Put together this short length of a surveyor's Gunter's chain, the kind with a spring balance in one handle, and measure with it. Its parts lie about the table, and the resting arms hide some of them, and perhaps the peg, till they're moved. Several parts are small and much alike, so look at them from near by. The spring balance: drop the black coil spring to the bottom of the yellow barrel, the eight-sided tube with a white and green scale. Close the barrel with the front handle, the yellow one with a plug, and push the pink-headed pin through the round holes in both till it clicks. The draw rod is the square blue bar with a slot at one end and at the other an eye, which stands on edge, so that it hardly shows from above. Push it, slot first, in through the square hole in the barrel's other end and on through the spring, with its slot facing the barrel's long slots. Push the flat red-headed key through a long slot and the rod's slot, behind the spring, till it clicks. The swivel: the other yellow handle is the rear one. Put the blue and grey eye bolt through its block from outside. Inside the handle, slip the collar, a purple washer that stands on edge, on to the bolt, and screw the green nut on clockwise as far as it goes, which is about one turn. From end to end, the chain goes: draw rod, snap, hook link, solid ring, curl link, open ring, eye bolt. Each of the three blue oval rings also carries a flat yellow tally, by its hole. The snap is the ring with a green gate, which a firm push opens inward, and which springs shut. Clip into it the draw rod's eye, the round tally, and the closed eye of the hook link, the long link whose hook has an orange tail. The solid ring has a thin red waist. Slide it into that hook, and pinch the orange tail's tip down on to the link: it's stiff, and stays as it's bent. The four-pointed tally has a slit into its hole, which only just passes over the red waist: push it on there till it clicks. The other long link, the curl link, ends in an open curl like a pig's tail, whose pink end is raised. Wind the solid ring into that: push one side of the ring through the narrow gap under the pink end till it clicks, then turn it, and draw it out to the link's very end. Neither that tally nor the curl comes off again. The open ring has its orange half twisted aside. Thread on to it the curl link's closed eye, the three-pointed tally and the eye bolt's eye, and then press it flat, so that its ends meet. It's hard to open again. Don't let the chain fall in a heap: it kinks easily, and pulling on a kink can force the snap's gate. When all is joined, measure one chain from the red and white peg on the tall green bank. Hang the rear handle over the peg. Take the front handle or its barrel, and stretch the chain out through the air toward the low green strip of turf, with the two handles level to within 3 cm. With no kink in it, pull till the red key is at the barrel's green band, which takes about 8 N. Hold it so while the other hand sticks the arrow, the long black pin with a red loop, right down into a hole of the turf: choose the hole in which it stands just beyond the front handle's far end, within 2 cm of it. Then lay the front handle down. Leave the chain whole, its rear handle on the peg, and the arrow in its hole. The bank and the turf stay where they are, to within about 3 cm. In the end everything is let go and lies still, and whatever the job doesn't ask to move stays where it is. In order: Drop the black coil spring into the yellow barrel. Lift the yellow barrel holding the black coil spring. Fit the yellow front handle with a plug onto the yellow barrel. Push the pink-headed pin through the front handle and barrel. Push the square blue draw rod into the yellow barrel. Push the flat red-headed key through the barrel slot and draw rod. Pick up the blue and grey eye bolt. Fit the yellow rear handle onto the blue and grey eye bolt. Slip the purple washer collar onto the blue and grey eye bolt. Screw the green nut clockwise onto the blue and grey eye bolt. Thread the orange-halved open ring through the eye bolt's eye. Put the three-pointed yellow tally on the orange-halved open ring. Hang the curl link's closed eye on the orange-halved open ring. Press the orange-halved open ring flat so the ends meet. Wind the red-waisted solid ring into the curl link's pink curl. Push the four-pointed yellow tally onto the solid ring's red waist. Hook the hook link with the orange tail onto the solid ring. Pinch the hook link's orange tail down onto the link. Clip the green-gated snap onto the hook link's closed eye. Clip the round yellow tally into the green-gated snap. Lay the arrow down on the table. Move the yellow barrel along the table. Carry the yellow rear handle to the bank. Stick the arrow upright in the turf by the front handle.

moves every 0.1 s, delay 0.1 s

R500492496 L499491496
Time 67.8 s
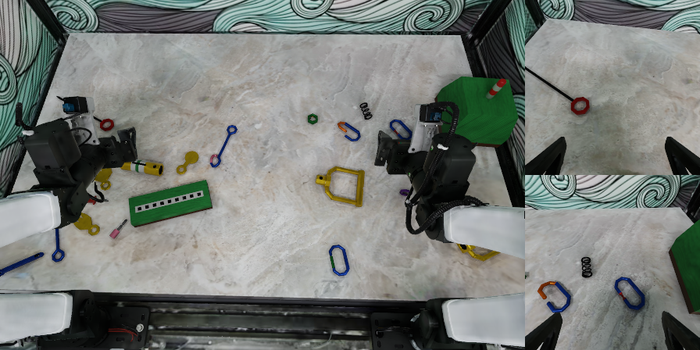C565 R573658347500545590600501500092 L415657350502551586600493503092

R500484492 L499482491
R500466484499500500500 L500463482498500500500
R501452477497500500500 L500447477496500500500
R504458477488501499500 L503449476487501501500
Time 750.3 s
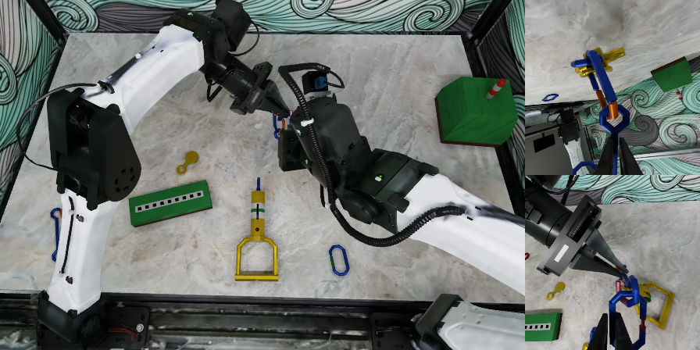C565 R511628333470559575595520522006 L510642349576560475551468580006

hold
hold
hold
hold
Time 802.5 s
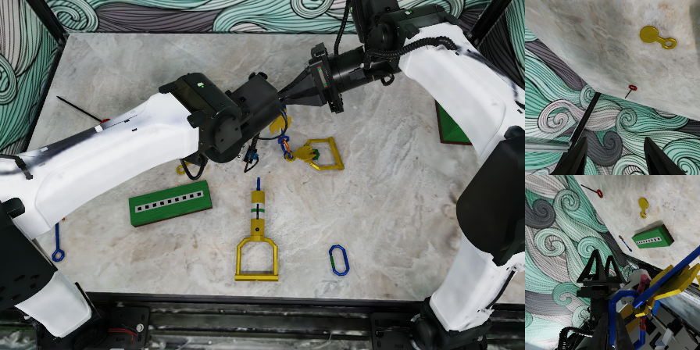C565 R505618340409540489540575447006 L458632338452568555463542417052

R498498499505500494496 L459511485495484489500
R498497499506500493496 L459512483495483488500
R498496499506500493496 L465512484495485490500
R498499498506500492496 L463512481496484489500
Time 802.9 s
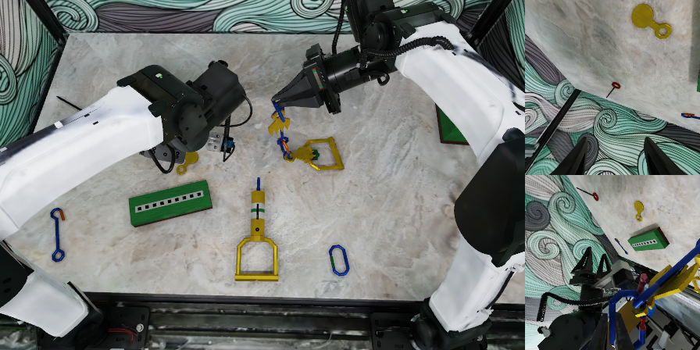C565 R503618339412546489544574449006 L444634337450574545484544411052

R498501498506500491496 L462514479496483488500
R499500499506500492496 L468513479496486490500
R498500499507500491496 L466512479497484489500
R498501499507500490496 L466513477497483487500
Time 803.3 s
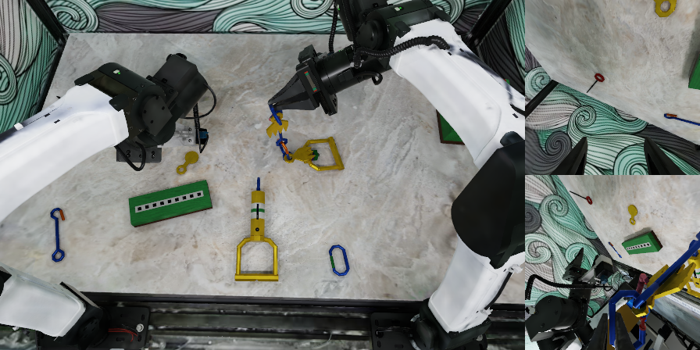C565 R502620338416553490550571451006 L433636334451579537502544410052

R499501499506500491496 L474513478496486489500
R499501499506500491496 L470513476497484488500
R499502500507500490496 L471515474498483487500
R499504500507501489496 L466518469498480485500
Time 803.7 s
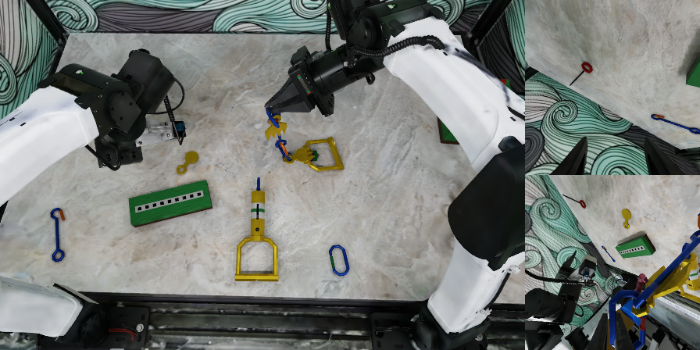C565 R501620337420559490556569454006 L425639331453583531519543412052

R498504500507500488496 L463517468499477485500
R499504500507501489496 L468517469500477484500
R501502502506501490496 L472518468500478484500
R502504503505501492496 L476519468501478483500
